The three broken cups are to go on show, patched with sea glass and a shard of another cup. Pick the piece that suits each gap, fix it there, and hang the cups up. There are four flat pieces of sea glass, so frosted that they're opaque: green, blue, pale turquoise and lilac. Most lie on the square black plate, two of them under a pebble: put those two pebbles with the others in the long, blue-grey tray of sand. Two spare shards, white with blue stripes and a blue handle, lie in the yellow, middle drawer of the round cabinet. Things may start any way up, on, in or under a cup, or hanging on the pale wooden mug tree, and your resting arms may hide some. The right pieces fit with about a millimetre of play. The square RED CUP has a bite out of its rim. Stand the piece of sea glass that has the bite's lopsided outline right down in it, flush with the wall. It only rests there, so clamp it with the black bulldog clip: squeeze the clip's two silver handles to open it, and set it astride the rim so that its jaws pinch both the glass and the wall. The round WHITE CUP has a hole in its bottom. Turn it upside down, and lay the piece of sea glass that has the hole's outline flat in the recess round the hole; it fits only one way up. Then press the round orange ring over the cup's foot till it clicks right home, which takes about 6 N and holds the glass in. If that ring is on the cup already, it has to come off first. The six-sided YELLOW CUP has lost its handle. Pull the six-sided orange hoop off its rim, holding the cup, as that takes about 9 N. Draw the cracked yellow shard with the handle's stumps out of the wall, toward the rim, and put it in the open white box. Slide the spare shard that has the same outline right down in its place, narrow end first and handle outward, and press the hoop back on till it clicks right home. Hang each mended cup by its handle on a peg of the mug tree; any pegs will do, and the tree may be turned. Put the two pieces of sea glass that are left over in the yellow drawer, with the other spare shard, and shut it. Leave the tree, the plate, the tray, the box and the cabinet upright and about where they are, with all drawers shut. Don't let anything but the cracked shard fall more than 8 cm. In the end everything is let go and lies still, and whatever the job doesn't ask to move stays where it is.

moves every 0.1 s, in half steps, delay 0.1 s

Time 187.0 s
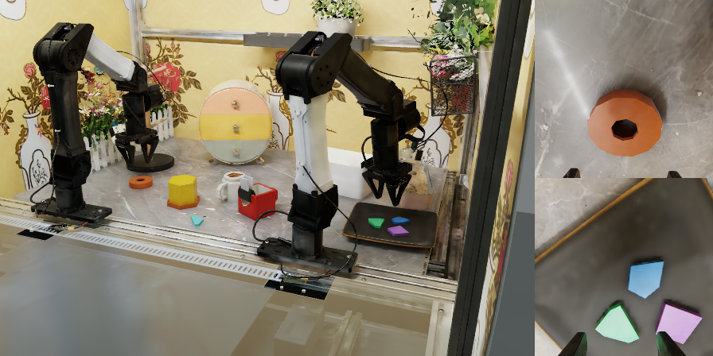C520 R571619527514598515560504420051 L406619596499600500563500578057

R534510497500514489500
R534508497501512487500
R533506499501512487500
R531506497500512489500
R531506497500512489500
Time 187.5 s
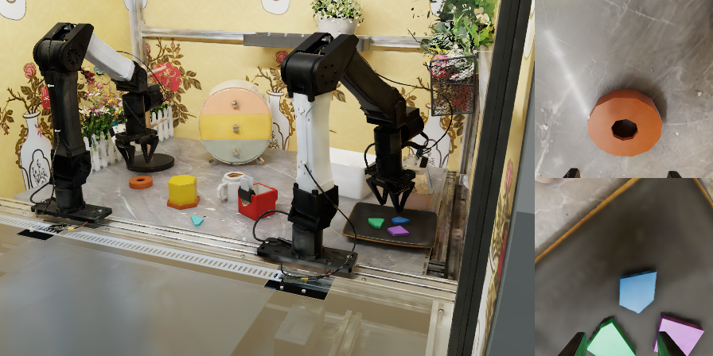C520 R573622527515598514556503417051 L406619596500600500563500578057

R530502496500510489500
R525498497500508489500
R523492497500506489500
R523492497499506490500
R521492496499506490500
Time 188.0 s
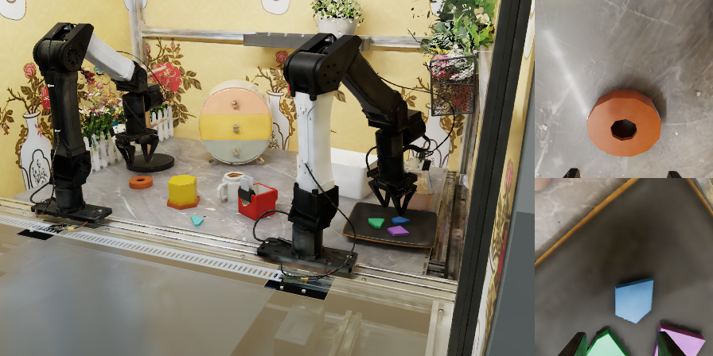C520 R574624527516598515555504416051 L407619597500600500563500578057

R521492496499506490500
R517492497500506492500
R513492499500504494500
R508494500
R504494501
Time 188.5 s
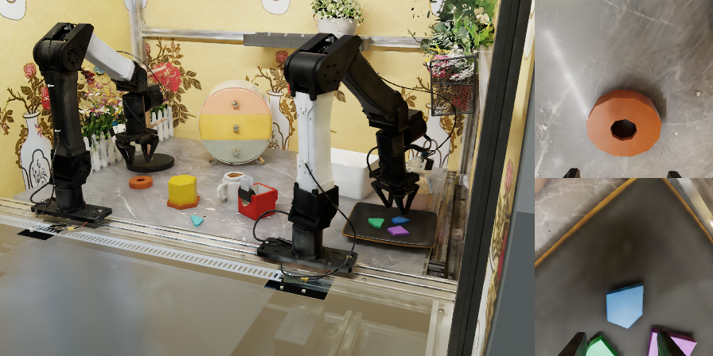C520 R576623526519597513553501415051 L407619597500600500563500578057

R503494503
R503494503
R501494504
R501494504
R501494504
R501494504
R501494504
R500496503
hold
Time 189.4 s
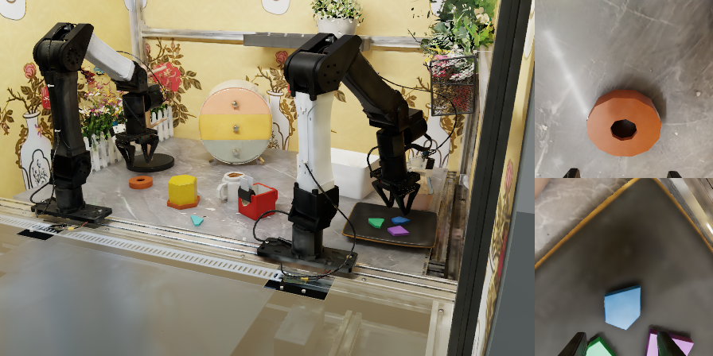C520 R577623526520597513552501415051 L407619597500600500563500578057

hold
hold
hold
hold
R503522503 L501520499500500500537
R507542504503502500500 L501540499501500501537
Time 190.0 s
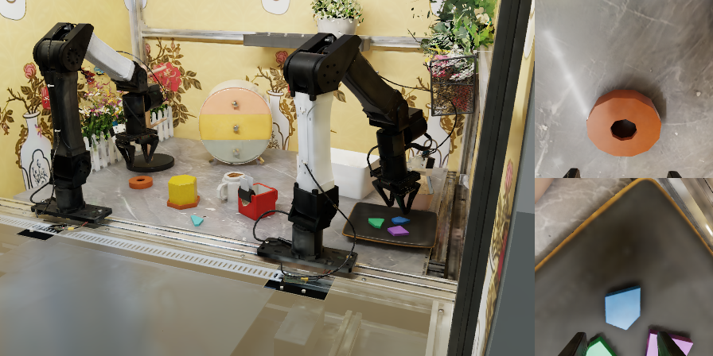C520 R577623527521597513552501415051 L407619597500600501563499578073

R507542504 L500560497500500500520
R500540497 L499574490
R499538496 L499556493
R500542497 L501534496
R497548494 L500516497
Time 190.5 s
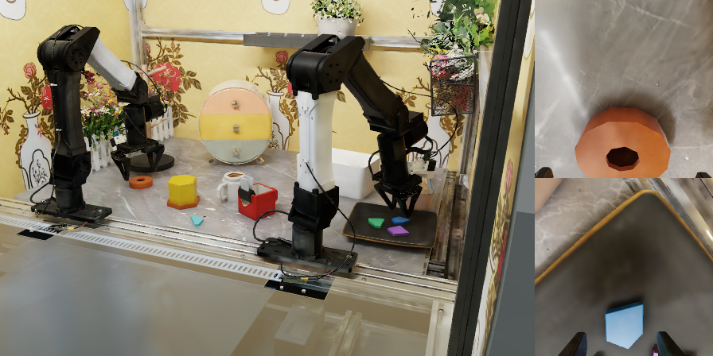C520 R579626528523596516552501415051 L407627597500600502563498578093

R496546493496500504500 L499514493
R496536493 L496516487
R494528494 L496516484494498503500
R493526493 L497526486494500503500
R490526490496500507500 L497534492
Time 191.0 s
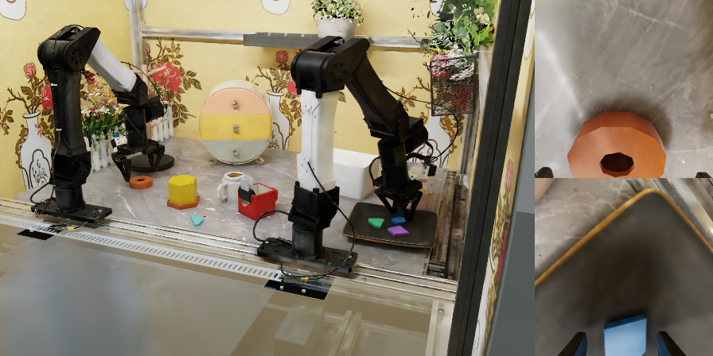C520 R580628529524596516552501415051 L407629597500600502563498578093

R490526490496500507474 L499536496
R489526489496500507474 L500530500
R490522490497500506486 L503518503
R492518492 L503508503
R487492493497500506500 L501504501
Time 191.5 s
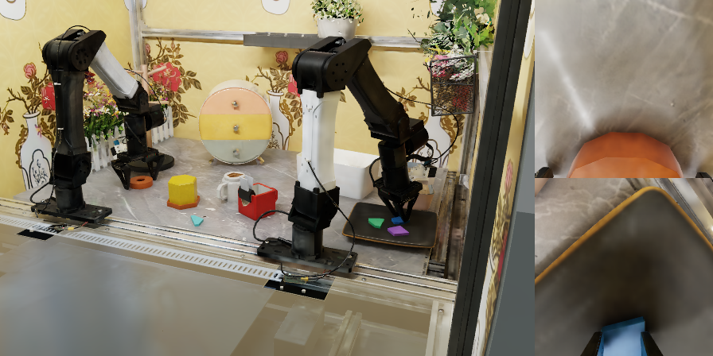C520 R580629529523596515552501415028 L406633597500600501563499578093

R482464496497498506500
R458450506494496508500 L500502497499498501463
R441438520497494508500 L500502497499498501463
R431436530497492508500 L497502497499498501480
R419454527496494510500 L497502497499498501490
